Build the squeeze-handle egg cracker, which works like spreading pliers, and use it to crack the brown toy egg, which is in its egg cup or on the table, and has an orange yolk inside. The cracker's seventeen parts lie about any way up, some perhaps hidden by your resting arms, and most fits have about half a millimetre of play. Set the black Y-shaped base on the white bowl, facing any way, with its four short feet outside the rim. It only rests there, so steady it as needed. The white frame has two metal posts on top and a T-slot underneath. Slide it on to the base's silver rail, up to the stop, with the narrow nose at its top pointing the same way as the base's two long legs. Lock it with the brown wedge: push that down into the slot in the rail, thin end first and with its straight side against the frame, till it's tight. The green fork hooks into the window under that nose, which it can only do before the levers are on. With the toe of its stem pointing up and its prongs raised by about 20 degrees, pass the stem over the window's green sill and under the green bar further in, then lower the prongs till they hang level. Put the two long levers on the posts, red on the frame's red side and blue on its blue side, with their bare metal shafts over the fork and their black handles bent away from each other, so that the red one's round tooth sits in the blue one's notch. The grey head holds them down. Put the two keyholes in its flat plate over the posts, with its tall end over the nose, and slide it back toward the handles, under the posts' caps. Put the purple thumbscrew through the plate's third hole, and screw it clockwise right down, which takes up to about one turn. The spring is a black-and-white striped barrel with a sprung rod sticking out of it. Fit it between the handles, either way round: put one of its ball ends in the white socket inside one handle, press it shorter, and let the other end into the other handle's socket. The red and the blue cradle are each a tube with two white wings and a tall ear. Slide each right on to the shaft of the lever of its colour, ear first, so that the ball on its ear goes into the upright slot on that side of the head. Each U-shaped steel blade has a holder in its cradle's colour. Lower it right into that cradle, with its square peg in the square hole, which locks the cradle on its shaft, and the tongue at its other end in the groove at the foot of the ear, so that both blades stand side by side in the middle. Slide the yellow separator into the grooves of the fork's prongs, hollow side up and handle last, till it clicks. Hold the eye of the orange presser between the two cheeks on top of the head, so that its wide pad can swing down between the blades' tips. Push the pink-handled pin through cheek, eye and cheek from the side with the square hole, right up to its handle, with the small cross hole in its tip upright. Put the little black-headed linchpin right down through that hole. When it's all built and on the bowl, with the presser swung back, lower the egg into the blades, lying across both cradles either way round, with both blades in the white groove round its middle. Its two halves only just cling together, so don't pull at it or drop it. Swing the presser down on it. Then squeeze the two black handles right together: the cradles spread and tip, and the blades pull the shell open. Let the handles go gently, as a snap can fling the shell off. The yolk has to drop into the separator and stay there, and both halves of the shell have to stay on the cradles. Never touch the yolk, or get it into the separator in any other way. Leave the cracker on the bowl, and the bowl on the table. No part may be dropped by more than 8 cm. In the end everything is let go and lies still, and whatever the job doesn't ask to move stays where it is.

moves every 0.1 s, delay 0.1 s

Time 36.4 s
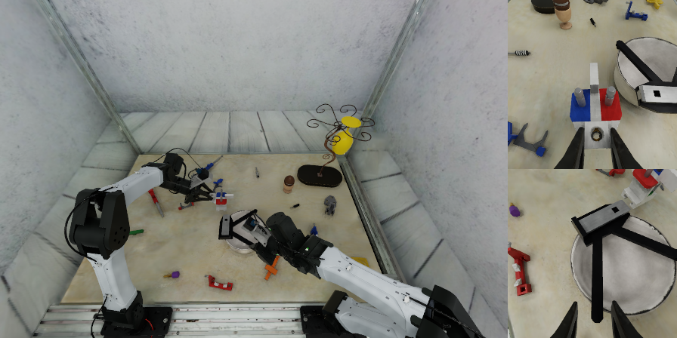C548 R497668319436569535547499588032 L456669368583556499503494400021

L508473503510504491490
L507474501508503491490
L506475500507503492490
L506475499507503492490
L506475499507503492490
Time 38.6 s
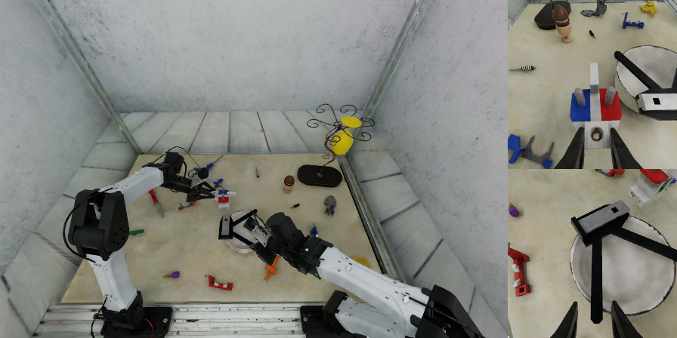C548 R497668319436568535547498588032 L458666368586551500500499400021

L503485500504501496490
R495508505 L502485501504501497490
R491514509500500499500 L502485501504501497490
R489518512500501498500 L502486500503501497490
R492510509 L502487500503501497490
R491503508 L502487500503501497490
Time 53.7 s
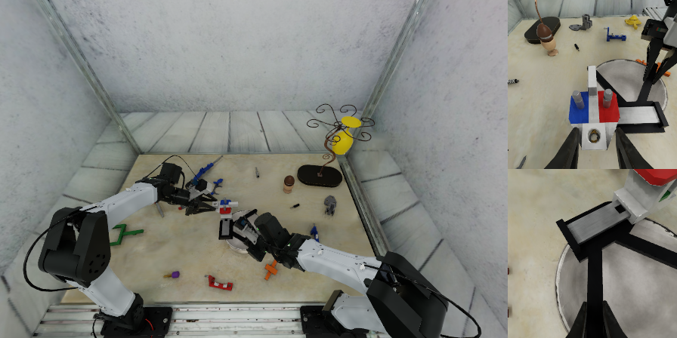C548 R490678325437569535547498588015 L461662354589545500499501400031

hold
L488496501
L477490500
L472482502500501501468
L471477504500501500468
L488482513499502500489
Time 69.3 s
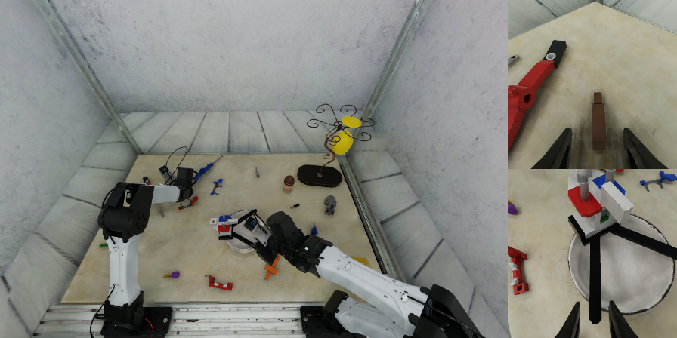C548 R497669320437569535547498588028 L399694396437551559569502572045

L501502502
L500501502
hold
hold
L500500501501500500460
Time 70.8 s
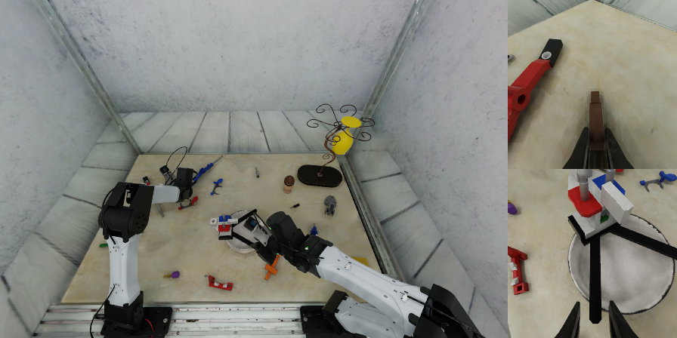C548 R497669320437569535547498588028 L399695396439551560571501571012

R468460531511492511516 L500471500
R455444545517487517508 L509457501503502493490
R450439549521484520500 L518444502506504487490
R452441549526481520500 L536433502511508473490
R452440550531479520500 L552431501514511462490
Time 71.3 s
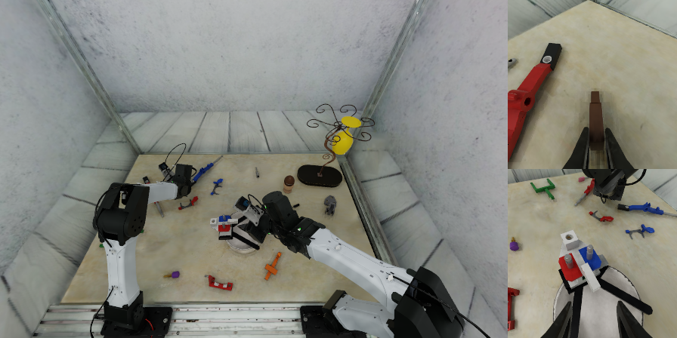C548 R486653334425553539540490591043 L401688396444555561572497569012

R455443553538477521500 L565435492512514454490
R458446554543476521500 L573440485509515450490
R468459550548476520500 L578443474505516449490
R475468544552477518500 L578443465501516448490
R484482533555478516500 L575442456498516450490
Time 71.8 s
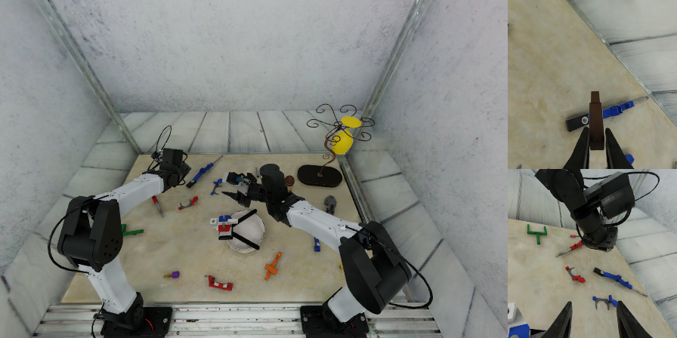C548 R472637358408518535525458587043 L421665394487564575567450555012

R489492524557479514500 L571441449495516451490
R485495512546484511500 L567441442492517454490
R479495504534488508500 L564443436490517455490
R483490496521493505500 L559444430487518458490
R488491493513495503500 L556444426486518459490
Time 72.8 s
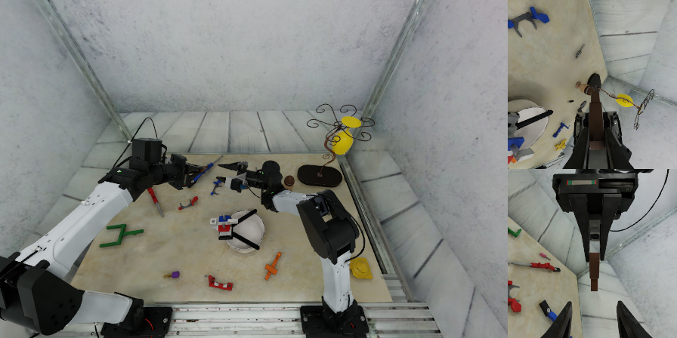C548 R467634368402487515518416552043 L453631365558554561523417551012

R496511499 L507497489498503497490
R496511499 L506497489498503497490
R496511499 L505497490499502497490
R496511499 L505496490499502497490
R496511499 L505497491499502497490
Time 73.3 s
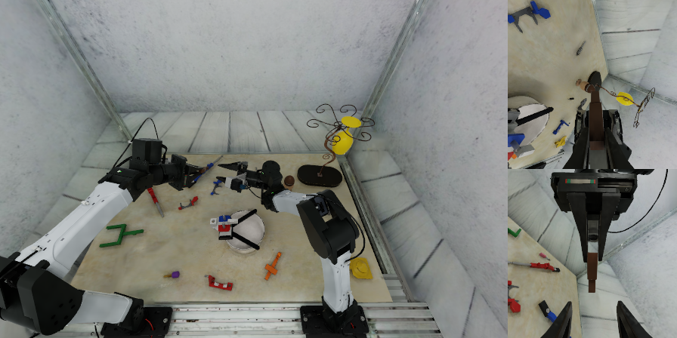C548 R467634368402487515519416551043 L453631364560554560522418552012

R497510500 L505496491499502498490
R499507500 L505497491
R500503500 L505497491
L505496491
L505496491
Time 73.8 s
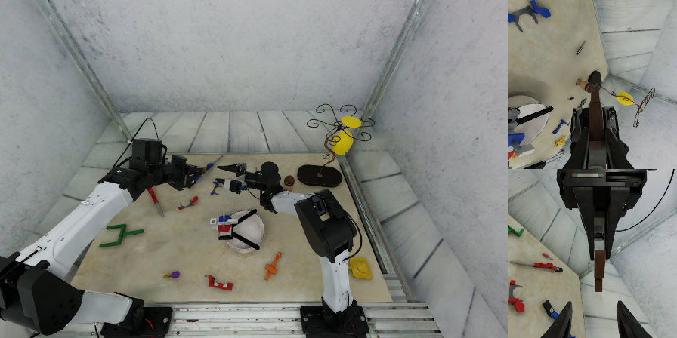C548 R466636368402488514518417553043 L454631364560554559522418553012

L505496491
L505496492
L505496492
L504496492
L504496492
L504496493
L504496493
L504496493
L504496493
L504496493
L503496493
L501496494
L500497496
L500499497
L500500497
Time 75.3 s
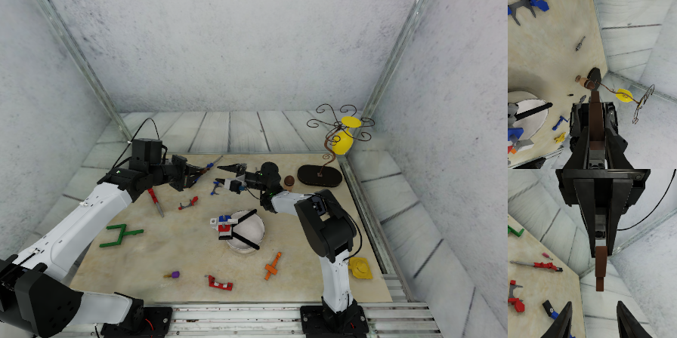C548 R466636368402488514518417553043 L455630363561553558522418553012

L500500498
L500500498
R493498505500499502500 L500500498
R488495509501498503500 L500500498
R485493511502498504500 L500500498
R485488508503499503500 L500500498
R486486504503499503500
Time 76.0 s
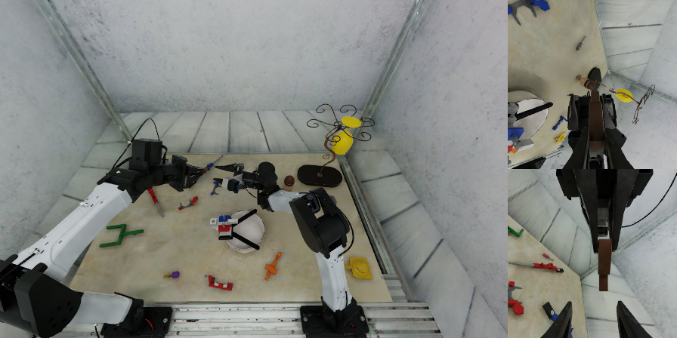C548 R463638370402487513518418554043 L455630363561554558522418553012

R487485503503500502500
R488489505
R492493506
R493495507
R492496508
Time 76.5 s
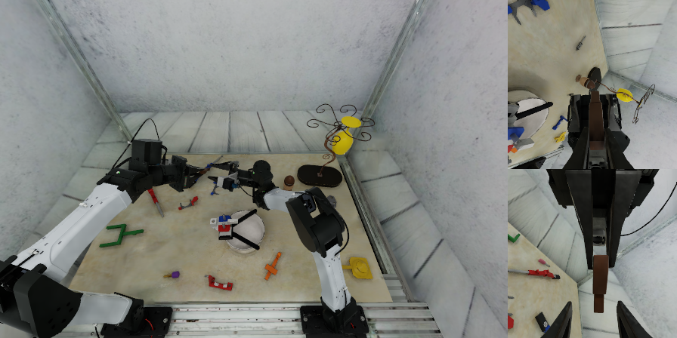C548 R459635370402485510518417552043 L455630362561553558522418553012

R490495508
R492495507
R495496506
R498497506
R498496506
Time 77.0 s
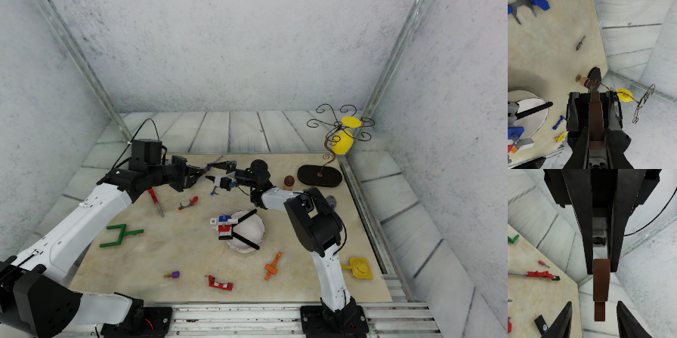C548 R457635370402485510518417552043 L455630362561553558522418553012

R498496506
R498496506
R498496506
R498496506
R499496505
R499499503
hold
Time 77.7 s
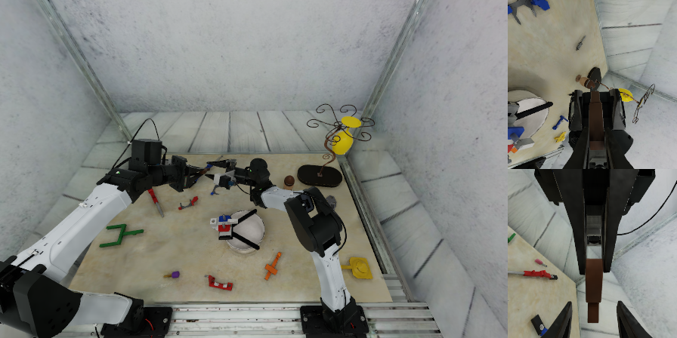C548 R456634371402485512519417552043 L455630362561553558522418553012

hold
R500500500500500500460
R500500500500500500460
R500500500500500500479
R500499501500500500492
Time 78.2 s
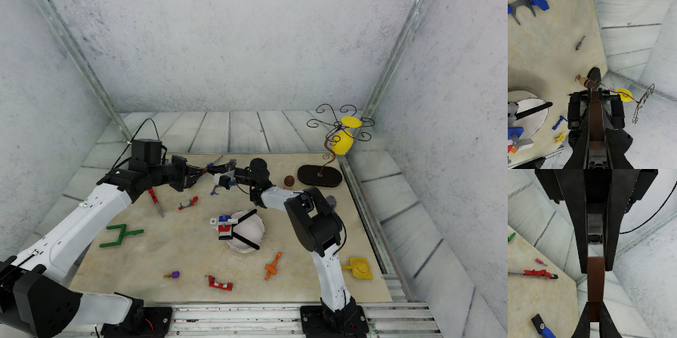C548 R456635372402485512519417552009 L455630362561553558522418552012

R500499500500500500492
R500499501500500500492
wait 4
L500501499500500500517
L500501499500500500517
L500501499500500500514
hold
hold
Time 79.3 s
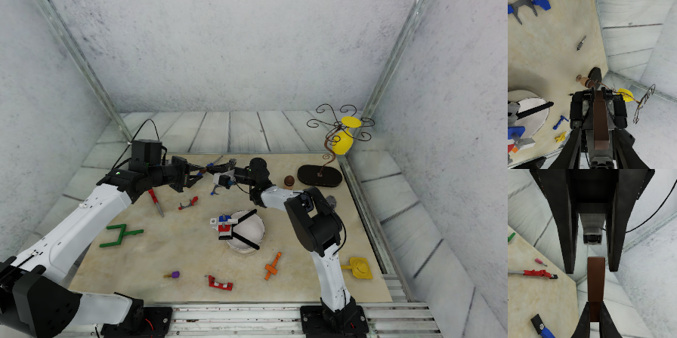C548 R456634372402485512519417552009 L455630362561553558522418553028

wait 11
R515508495495499499492 L491492493
R529515491490498497492 L483484486
R526528485481496495492 L481478483507505504518
R519527483477494495492 L481475485515510509518
R497526481478493496492 L487477492524517517510
R482532480479492496492 L493479497530522522500
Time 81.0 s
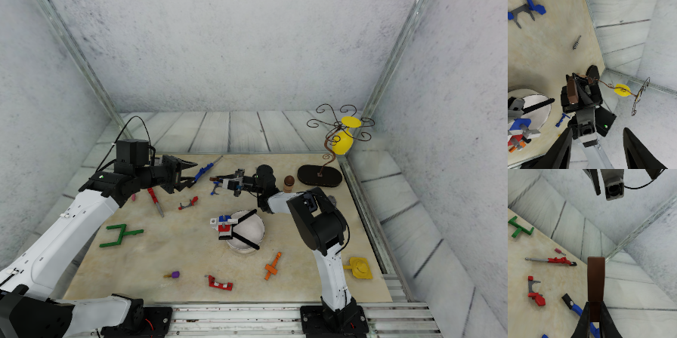C548 R463648371401494515515428568009 L450624357563550560526414544045

R481523483485493497492 L495482501534525526500
R487519488489495497492 L495482501537526528500
R495510495493497498492 L494483501539526529500
R499501497496498500492 L495485501540527530500
R500499497497498500492 L495488502540527531500
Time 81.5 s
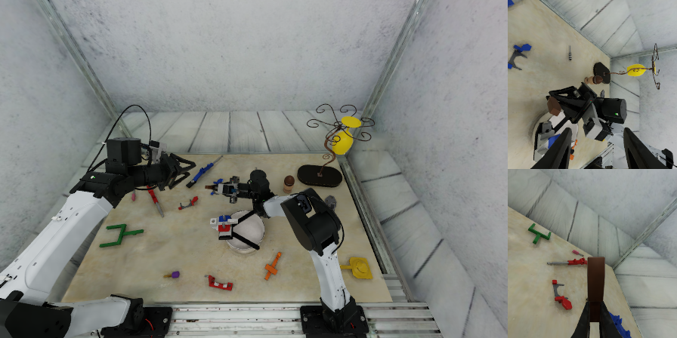C548 R458655366401499510509437578009 L447621357566546559558418499046

R500499498498498500492 L494492503540528532500
R500499497498498500492 L494497503540528532500
R499499497498497500492 L494502502539529532500
R499499497498497500492 L495510501538530533500
R500499498 L496517501536531533500
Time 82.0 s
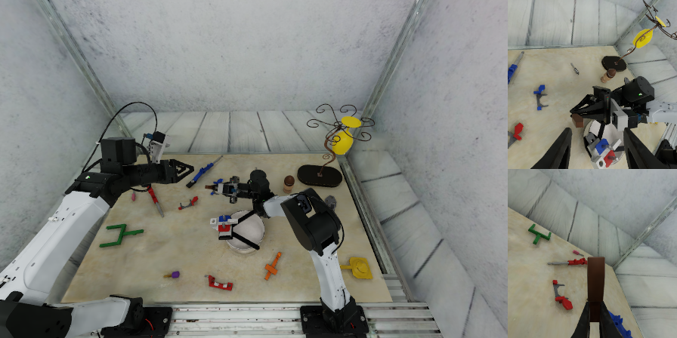C548 R458655366401499510509438578009 L444620359569544557572456447046

R500499498 L496524500534531533500
R499499498 L497529499532532533500
R499499497 L498534497530533533500
R499499497 L499537496528534533500
R499499497 L500534494527535533500
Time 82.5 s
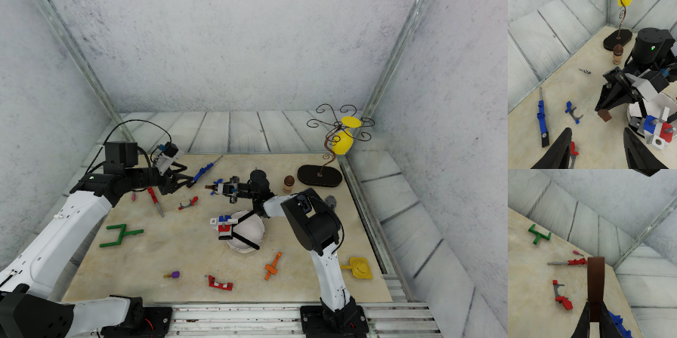C548 R458655366401499510509438578009 L443626359571549550552512415046

R499499497 L502532492526535532500
R499499498 L506526491525536532500
R499499498 L509519492525535533500
R499499498 L514517498519527525500
L517518504513517518500
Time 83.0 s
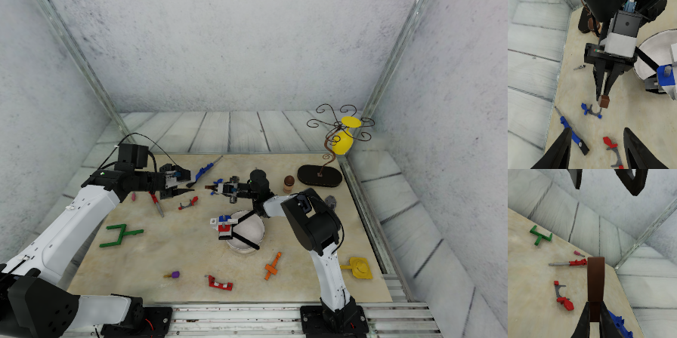C548 R458655366400499509508439579009 L446632358570560539503552415046

L510517505505509511500
L503513507502503507500
L497510506500501504500
L497507506
L497507505
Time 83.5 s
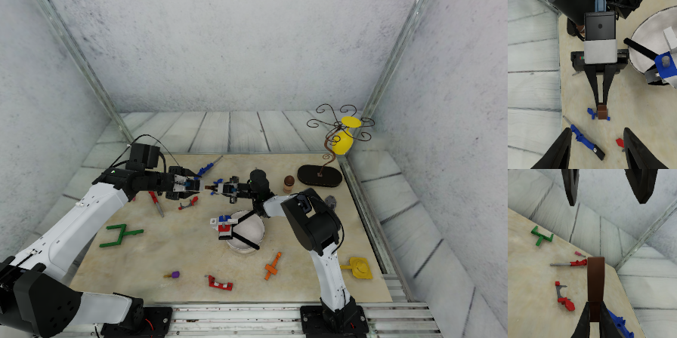C548 R458655366400499509508439579009 L451635358567564537487559421046

L498507504
L498507504
L498507504
L497508504
L497507504
L498506504
L499505503
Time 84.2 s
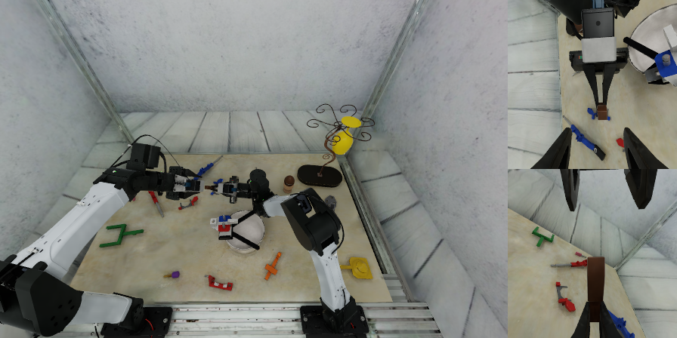C548 R458655366400499508507439579009 L451635358567564537486559421046

L499505503
L498504503
L498504503
L498504503
L499504502
L499504502
L499503502
L499502501
L499502501
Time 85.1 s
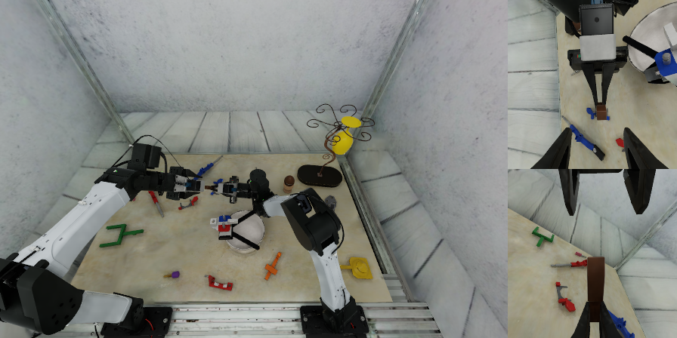C548 R458655366400499508507439579009 L451636359567565536486559420046

L499502501
L499502501
L499502501
L499502501
L500506503
L501509503
L502511504
L501510503
L501512502498499499500
L502514502
L503515502
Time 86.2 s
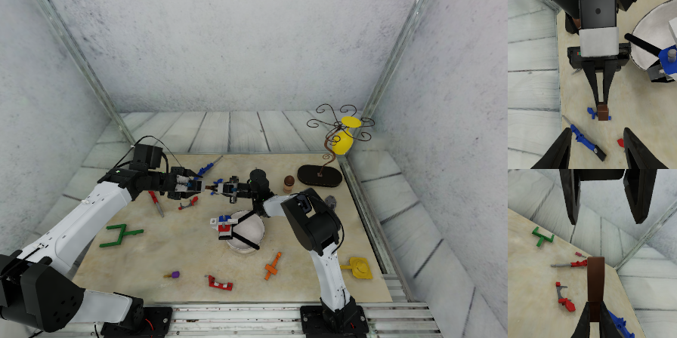C548 R458655366400499508507439579009 L451638360567565537486559421046

L503513503
L503510502
L502508500
L502507499
L502507498
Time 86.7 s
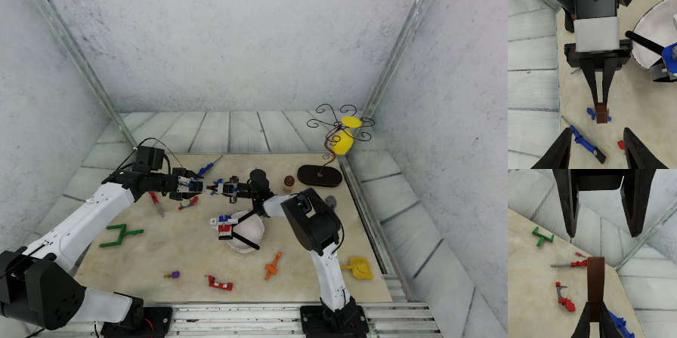C548 R458655366400499508507439579009 L451640361567564537487560421046

L501507498497499499500
L501507498497499499500
L501507498497499499500
L501506498
L501505498
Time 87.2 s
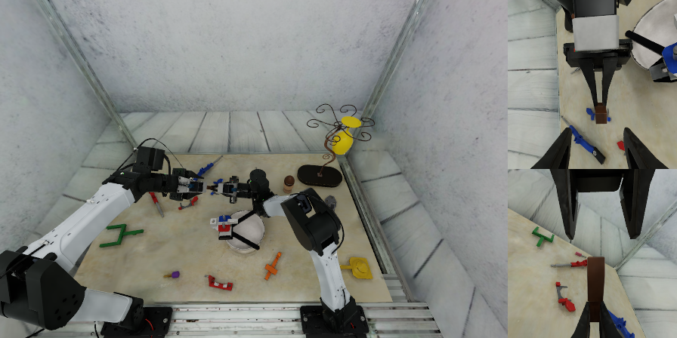C548 R458655366400499508507439579009 L451640361567564537487560421046

L501505498
L501505498
L501505498
L501505498
L501505498
L501504498
L501502499
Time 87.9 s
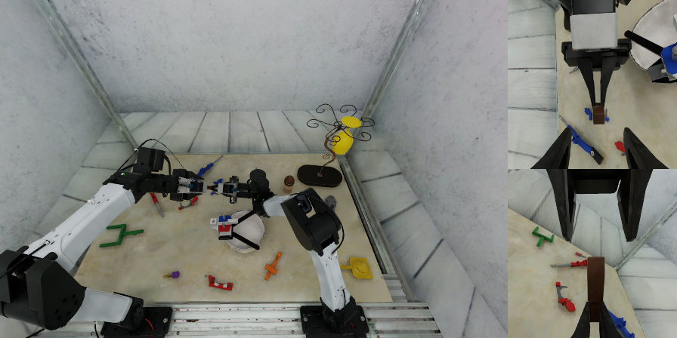C548 R458655366400499508507439579009 L451641361567565537488558420046

hold
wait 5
L504504501
L507506502499501500500
L508507503
L507507504
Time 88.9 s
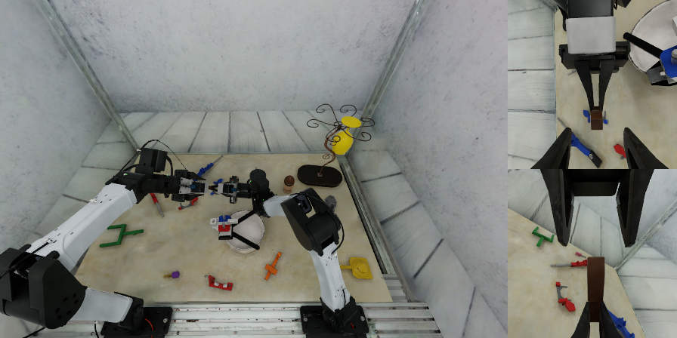C548 R458655366400499508507439579009 L453642361567565535487558419046

L504504504
L503504504
L503505505
L504507505
L502505504
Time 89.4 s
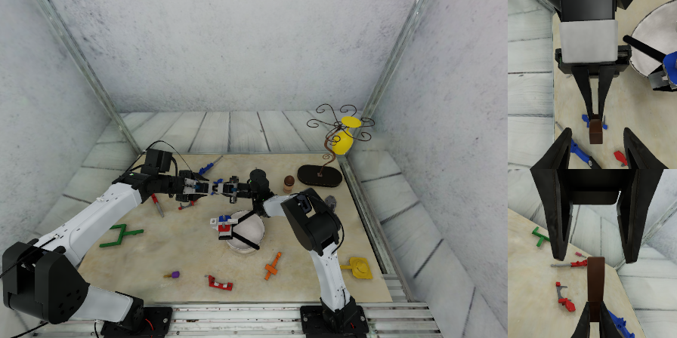C548 R458655366400499508507439579009 L455644362568565534487557419046

L500503503
L498501503
L498501503
L498501502
L498501502
L498501502
L498501502
L498501502
L498501502
L498501502
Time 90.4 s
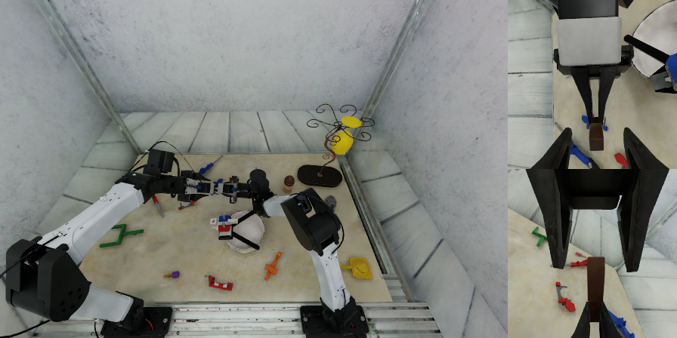C548 R458655366400499508507439579009 L456645362568565535487557419046

hold
hold
L499500500500500500460
L500500500500500500460
L500500500500500500475
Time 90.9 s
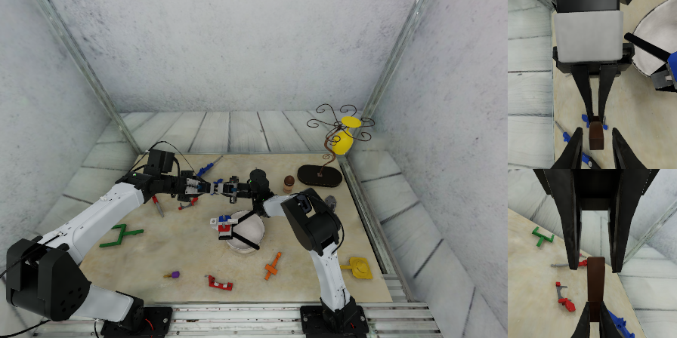C548 R458655366400499508507439579009 L456645362567565535487557419018

L500500500500500500488
L500500500500500500488
L499500500500500500488
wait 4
R500500500500500500517
R500500500500500500517
R500500500500500500514
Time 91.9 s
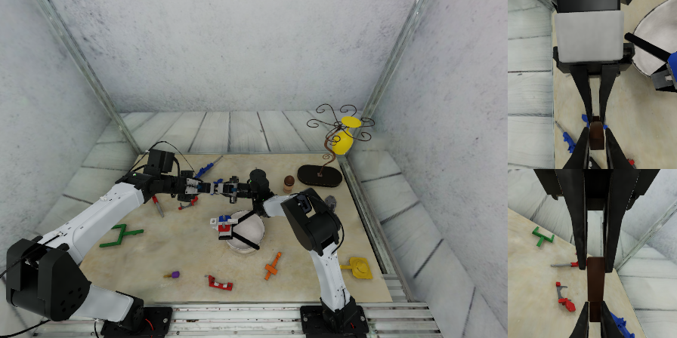C548 R458655366400499508507439579018 L456645362567565535487557419012

hold
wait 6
R513499498 L506501503487490499490
R527498496 L511502506474480498490
R535486487493504498507 L514502509465470498490
R538468478488507496507 L514501508462463499490
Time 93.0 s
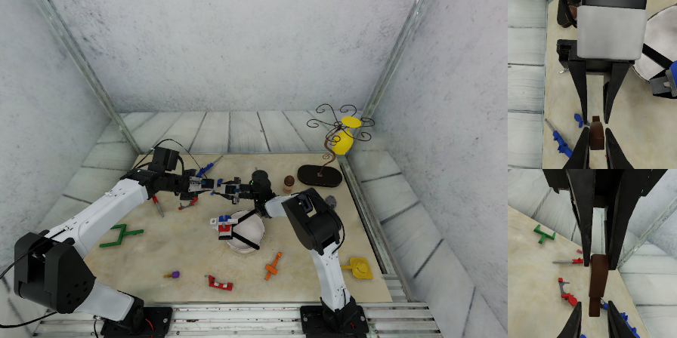C548 R462658366400501509507442581027 L458647364565569532495546411012

R534446461481512494500 L510503503460458501490
R533440450474517491500 L508505500460455502490
R538467441468520488500 L506508497462452504490
R543499438464522484500 L504509494463450506490
R549536440462522481500 L503509491466448508490
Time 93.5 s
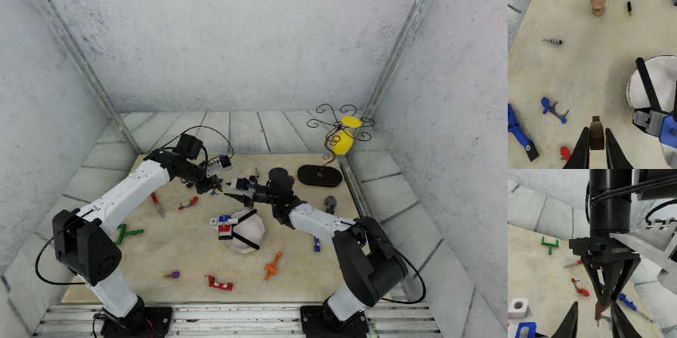C548 R476635349403510524518459589032 L465648366550583525538504408012

R552554442463522479500 L502508489469446510490
R554562444467521480500 L499508486473444512490
R554563445471520481500 L497508484476443514490
R552564449475519482500 L495507482480442515490
R549564453477517482500 L492507481484441517490
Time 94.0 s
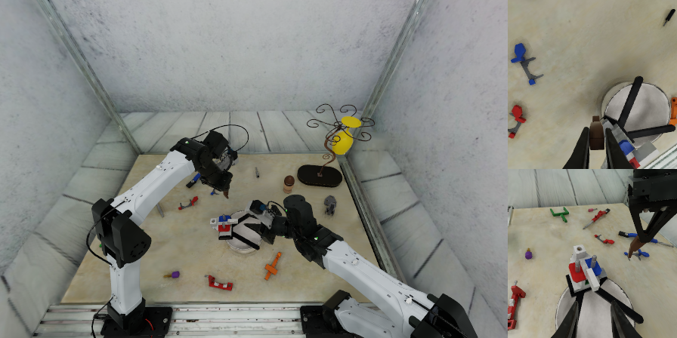C548 R494649327416540537535488593032 L471650362528594518584485448012

R534559465483513485500 L489511476488451515490
R520554476487510489500 L487515472492461514490
R510537487492507493500 L484511478496474511490
R507520495497505496500 L486502488499484507490
R504504501500503499500 L489490497503491503490
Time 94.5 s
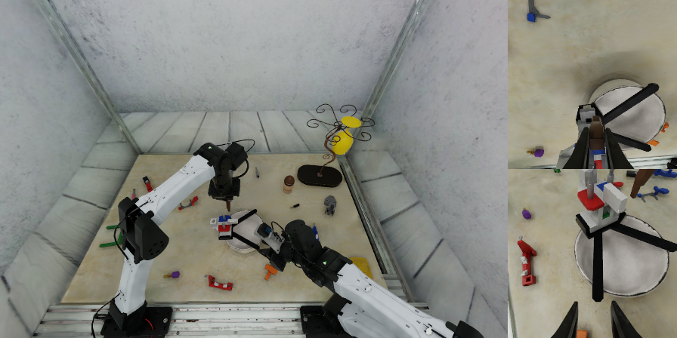C548 R503668316428559537545499589032 L473657353505599511600495493012

R502501500 L490486499504494502490
R501501499 L491486498504496502490
R502501499 L491486498504497502490
L491486499504498502490
L491485499504498502490
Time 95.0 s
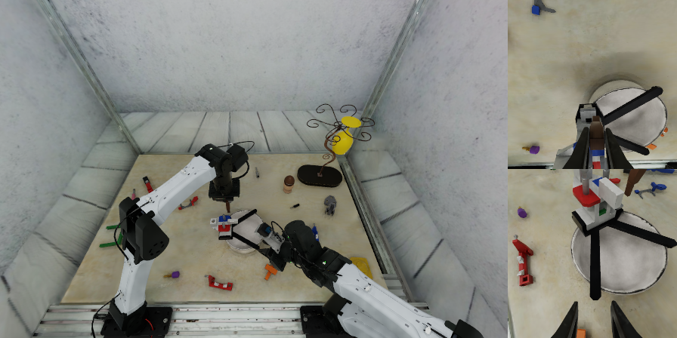C548 R504668316429560538547499588032 L473658352504599511600496498012

L491485499504498502490
L492485499504498502490
L492485499504498502490
L492485499504498501490
L492485499504499501490
L492485499504499501490
L492485499504499502490
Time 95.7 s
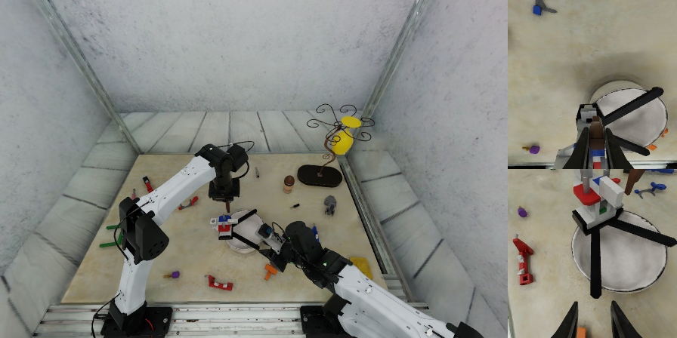C548 R504669316429559538547499588032 L472658352504599511600497499012

L492485499504499501490
L492485499504499501490
L492485499504499502490
L492486499504499502490
L492486499504499502490
L492485499504499501490
L492485499503499501490
L492486499503499501490
L493485498504499501490
L493485498504499501490
R491505506 L493486498503499501490
R485510511501499499500 L492486499503499501490
R482513514 L493486499503499501490
R487509510 L493485498504499501490
R488503509 L494485498504499501490
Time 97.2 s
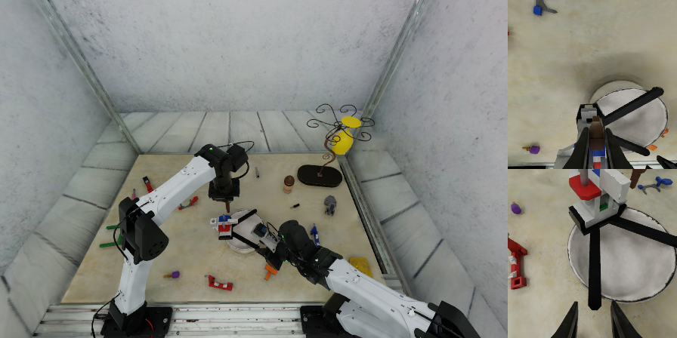C548 R501674318431562537546499589032 L472658352504599511600497499012

R486497509503500503500 L493486498503499501490
R487503508 L492486499503499501490
R488505507 L492486499503499502490
R490501506 L493486498503499501490
R490500505 L494485499504499501490
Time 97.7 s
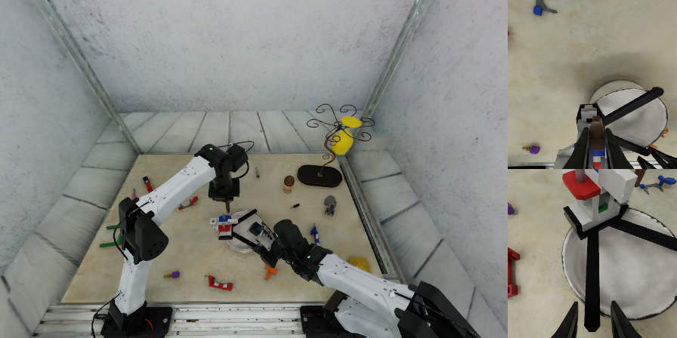C548 R498676320431561538546498589032 L472658352504599511600497499012

R490500505 L494485499504499501490
R490502505 L493485499504499501490
R491502505 L492485499504499501490
R493500504 L492486499503499501490
R494498503 L493486499503499502490
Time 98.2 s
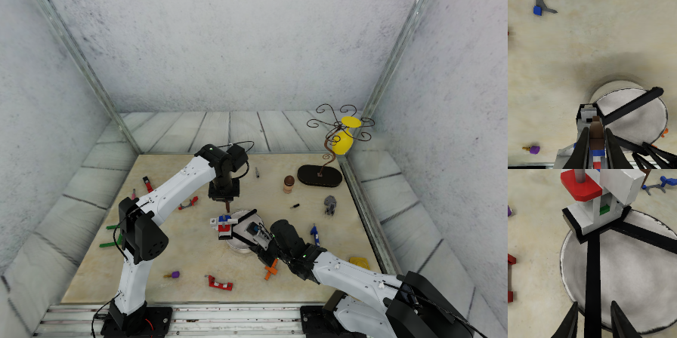C548 R496677321430561538546498589032 L472658352504599511600497499012

R495498503 L493486498503499502490
R496499502 L493485499504499501490
R496499501 L493485500504499501490
R496499501 L493485500504499501490
R496499501 L493486499504499501490
R496499501 L493485499504499501490
R496499501 L493486499503499502490
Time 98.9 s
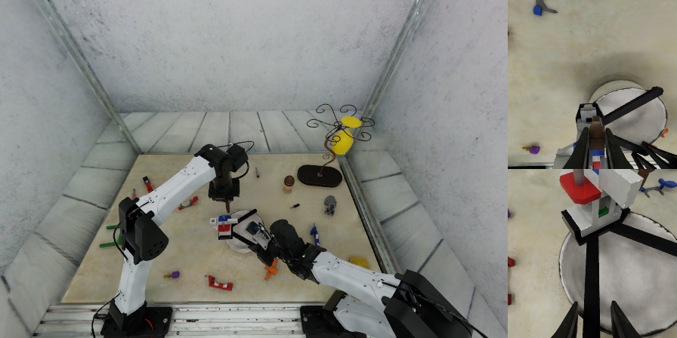C548 R495677322430560539547497588032 L472658352504599511600497499012

R497499501 L492486499503499502490
R498499501 L492485499504499501490
L493485500504499501490
L493485499504499501490
L493485499503499501490
L493486499503499501490
L493485499504499501490
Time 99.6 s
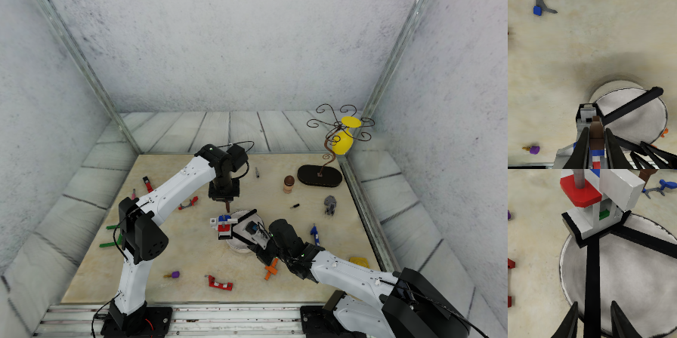C548 R495677322430560539546498589032 L472658352504599511600497499012

L494485499504499501490
L493485499504499501490
L492486499503499501490
L492486499503499502490
L493485498503499502490
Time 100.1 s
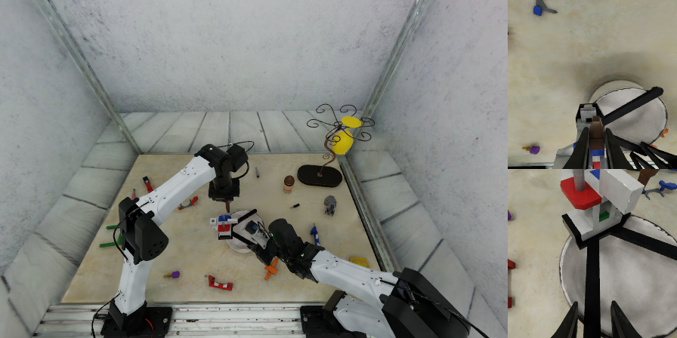C548 R494677322430560539546498589032 L472658352504599511600497499012

L494485498504499501490
L493485499504499501490
L493485500504499501490
L492486499504499501490
R499499500 L492485499503499501490
R497498501 L492486499503499502490
R498499501 L493485499503499501490
L494485499504499501490
L494485499504499501490
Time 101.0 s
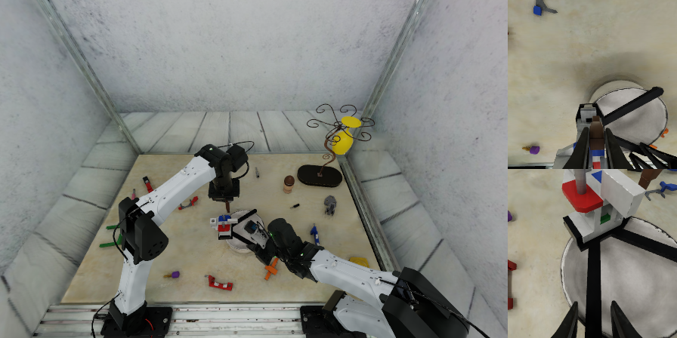C548 R494676322430560538546498589032 L472658352504599511600497499012

L494485499504499501490
L493485500504499501490
L492485500504499501490
L493486500503499501490
L494488499503499501490
L495489499503499501490
L495489499503499501490
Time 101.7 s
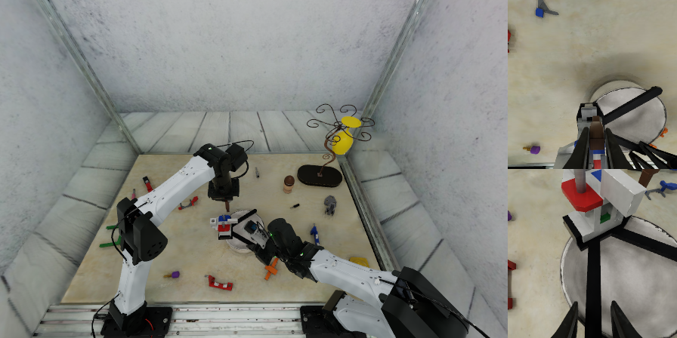C548 R494677322430560538546498589032 L472657352504599512600496499012

L494489499503499501490
L494489499503499501490
L494489499
L494490499
L494491499
L494491499
L494491499
L494491499
L494491499
L494491499
L494491499
L494491499
L494491499
L494491499
L494491499
R500500500500500500468 L495491499
R500500500500500500468 L495491499
R500500500500500500487 L495491499
